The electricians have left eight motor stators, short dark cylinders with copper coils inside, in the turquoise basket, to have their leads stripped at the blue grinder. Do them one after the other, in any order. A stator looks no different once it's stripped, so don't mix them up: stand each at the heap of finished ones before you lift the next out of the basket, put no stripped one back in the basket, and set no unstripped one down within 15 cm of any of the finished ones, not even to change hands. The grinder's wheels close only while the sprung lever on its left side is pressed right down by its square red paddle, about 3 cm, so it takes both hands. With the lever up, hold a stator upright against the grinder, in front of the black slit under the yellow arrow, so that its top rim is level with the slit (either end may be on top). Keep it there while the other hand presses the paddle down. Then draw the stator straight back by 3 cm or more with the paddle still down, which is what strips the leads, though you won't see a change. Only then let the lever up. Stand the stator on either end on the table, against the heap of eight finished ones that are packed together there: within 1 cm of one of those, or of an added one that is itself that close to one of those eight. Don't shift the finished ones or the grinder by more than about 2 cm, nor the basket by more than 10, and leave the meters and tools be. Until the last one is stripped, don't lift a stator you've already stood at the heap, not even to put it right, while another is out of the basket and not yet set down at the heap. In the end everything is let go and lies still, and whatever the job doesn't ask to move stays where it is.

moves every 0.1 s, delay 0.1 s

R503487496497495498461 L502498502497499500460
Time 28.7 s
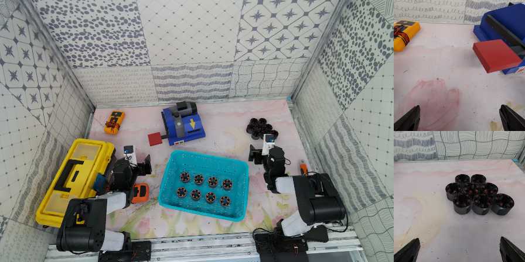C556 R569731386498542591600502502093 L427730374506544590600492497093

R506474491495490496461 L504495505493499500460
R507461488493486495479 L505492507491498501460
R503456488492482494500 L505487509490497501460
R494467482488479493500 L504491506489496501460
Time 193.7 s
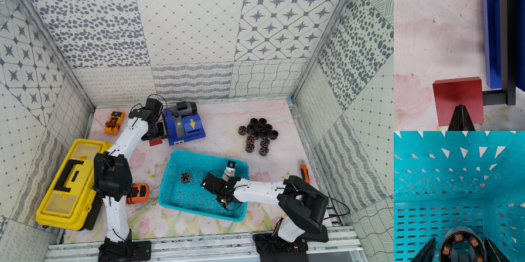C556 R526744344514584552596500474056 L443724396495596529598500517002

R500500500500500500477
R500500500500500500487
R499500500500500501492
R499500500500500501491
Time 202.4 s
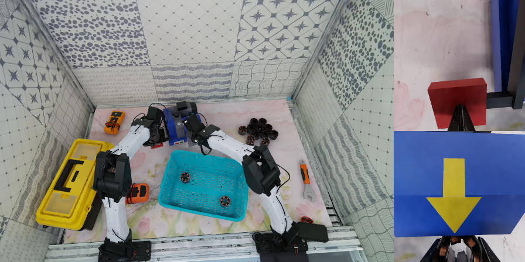C556 R493731400489582556597496525042 L443735396494594532598500518002

R498498500 L501543499495500500500
R498498499 L501543499495500500500
R498498499 L501543499495501500500
R498498500 L501543499495501500500
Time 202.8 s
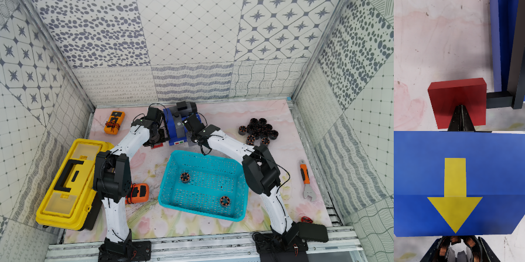C556 R492731400489582556597496525042 L443735396495594533598500518002

R499498500 L501543499494500500500
R499498500 L501543499494500500500
R500498500 L501543499494500500500
R500498500 L501543499494500500500
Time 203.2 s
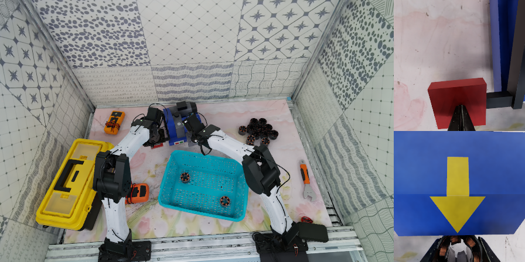C556 R492731400488582556597497526042 L443735396495594533598499518002

R500498500 L501543499494500500500
R500498500 L501543499494501500500
R500498500 L501543499494501500500
R500498501 L501543499494500500500
R500498501 L501543499494500500500
R500498500 L501543499494500500500
R500498500 L501543499494500500500
R500498500 L501543499494500500500
L501543499494501500500
L501543499494501500500
L501543499494500500500
L501543499494500500500
R502501495498500498490 L501543499494500500500
R504502489495500497490 L501543499494500500500
R506502481491500494490 L501543499494501500500
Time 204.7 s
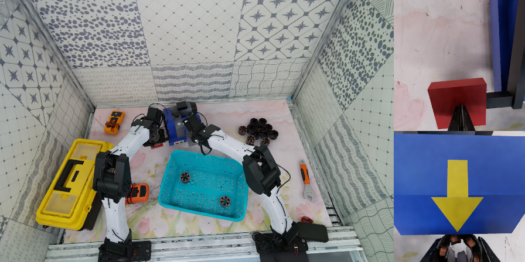C556 R492731400488582555597497525042 L443735396495594533598499518002

R508501475489500492490 L501543499494501500500
R507498472488500492490 L501543499494500500500
R506498469488499492490 L501543499494500500500
R505497470489499493490 L501543499494500500500
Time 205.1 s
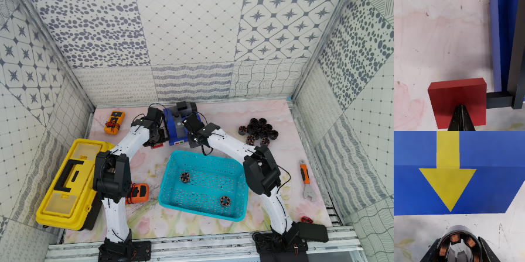C556 R495731395493587549597493525042 L443735396495594533598499518002

R504495473490499493490 L501543499494501500500
R509483484495505496490 L501543499494500500500
R513473493498510498490 L501543499494500500500
R525476500501514499490 L501543499494500500500
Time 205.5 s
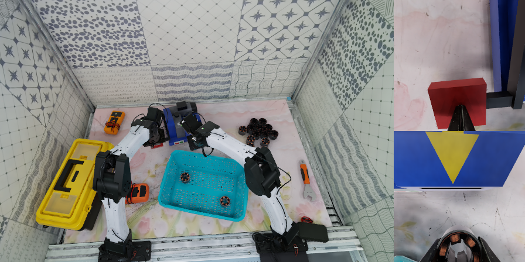C556 R496728390497590543597491524042 L443735396495594533598499518002

R537481505503517498490 L501543499494500500500
R546491507503519497490 L501528499494501500500
R553500508503520496490 L501513499494501500500
R552507509503520496490 L501499499494500500500
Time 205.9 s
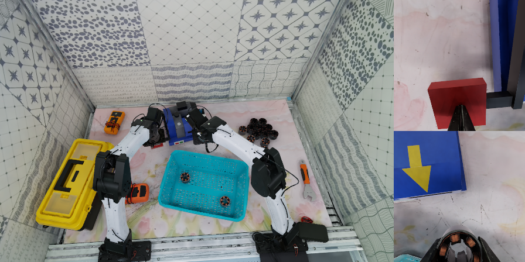C556 R504720392501588547599494509042 L443735396495594533598500518002

R548508509503519497490 L501485499495500500500
R545506511505518498490 L501475500496500500500
R543504511506518499490 L500472497495501500500
R543506509506518499490 L499485494494501501500
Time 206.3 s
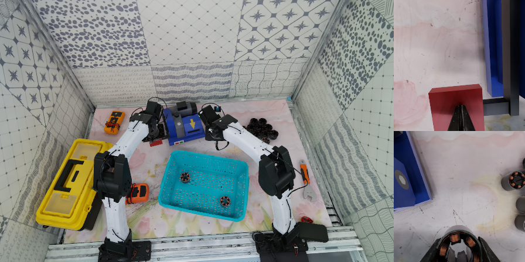C556 R519722396511587547599494489042 L443726398495594534598499518002

R544507509506519499490 L499499491493500501500
R544509509506519498490 L499509491493500501500
R545510509506519498490 L500511493494500501500
R543514509506517498490 L501509496496501500500
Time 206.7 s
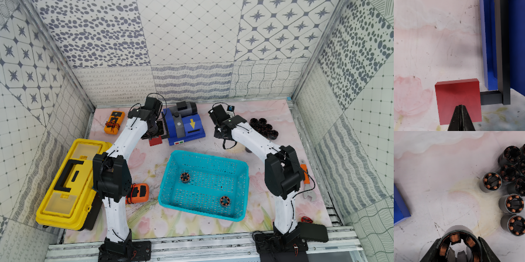C556 R531723399517585549596497472042 L443722397494595531598500518002

R540518509505515498490 L501508497497500500500
R527525508504510498490 L501506499
R516531508502506497490 L501504499
R509535507501503497490
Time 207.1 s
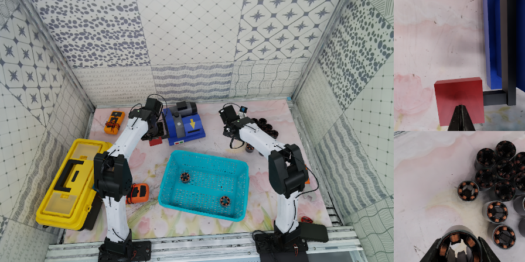C556 R543728402523583550591500458042 L443724396494596529598501517002

R504538507500501496490 L501498501
R506543506498501496490 L502497501
R508545505496501495490 L501498501
R507538502496500495490
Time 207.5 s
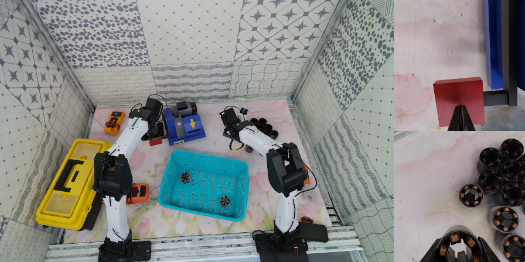C556 R543733405522582553590503457042 L443724396494596528598501517002

R508533502496500495490
R508531503496500495490
R508530502496500495490
R508531501495500495490
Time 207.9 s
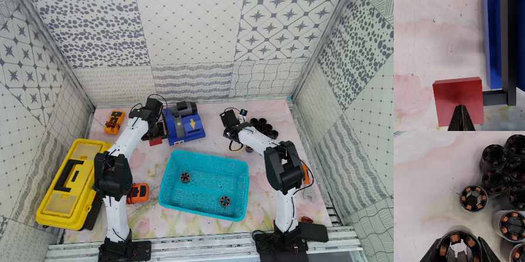C556 R543736407523581554590504457042 L443724396494596528598501517002

R508529501495499495490
R507528501495499495490
R507528502494499495490
R507528502494499495490
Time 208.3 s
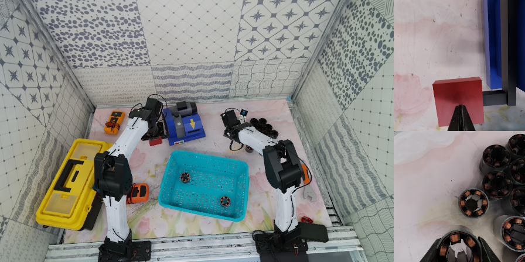C556 R544738408523581554590503456042 L443724396494596528598501517002

R506525502495499496490
R505521503496499496490
R503518504496499497490
R502519503496499497490
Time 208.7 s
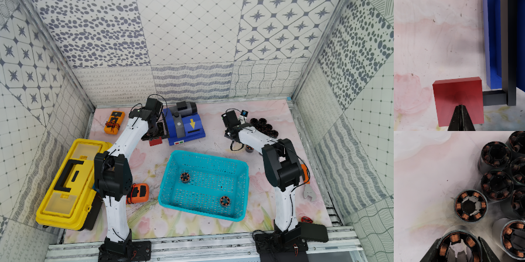C556 R546741409524581553590502456042 L443724396494596528598501517002

R502519501496499497490
R502520499495499497490
R502520499495499497490
R502520498495499497490
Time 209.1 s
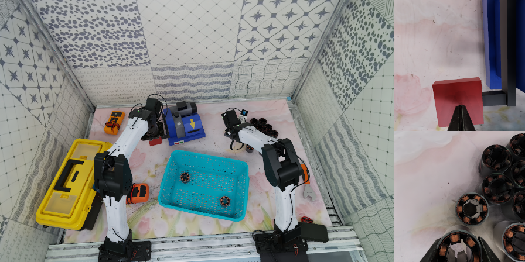C556 R546741410524581554590502456042 L443724397494596529598501517002

R502518498496499497490
R502511498497499498490
R501503499
hold
